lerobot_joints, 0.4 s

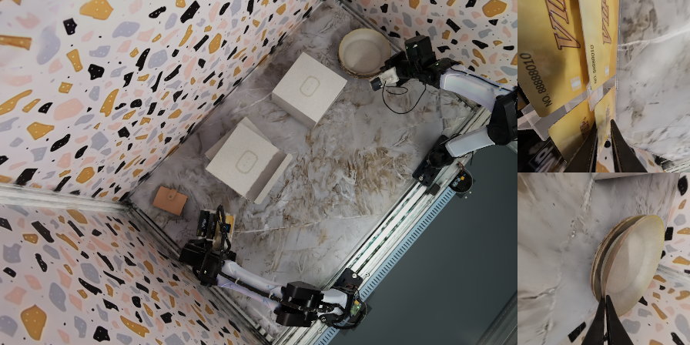R joints -22 90 52 -19 -3 -95, 353 -440 77, 54 -15 -83, 79 -24 56, 3. L joints 20 126 103 -66 -1 82, 398 447 48, 0 1 -100, -88 -47 -1, 16. Camera 367 282 1164, 10 -13 -99, -79 -62 0
{"right_j1.pos": -22.1, "right_j2.pos": 90.0, "right_j3.pos": 51.9, "right_j4.pos": -19.5, "right_j5.pos": -3.4, "right_j6.pos": -94.9, "right_grip.pos": 3, "left_j1.pos": 19.8, "left_j2.pos": 126.2, "left_j3.pos": 102.7, "left_j4.pos": -66.3, "left_j5.pos": -1.5, "left_j6.pos": 81.6, "left_grip.pos": 17}

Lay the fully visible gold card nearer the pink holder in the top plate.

{"right_j1.pos": -20.5, "right_j2.pos": 97.4, "right_j3.pos": 74.1, "right_j4.pos": -48.1, "right_j5.pos": -1.1, "right_j6.pos": -94.9, "right_grip.pos": 0, "left_j1.pos": 19.8, "left_j2.pos": 124.8, "left_j3.pos": 102.6, "left_j4.pos": -68.1, "left_j5.pos": -1.5, "left_j6.pos": 81.7, "left_grip.pos": 17}
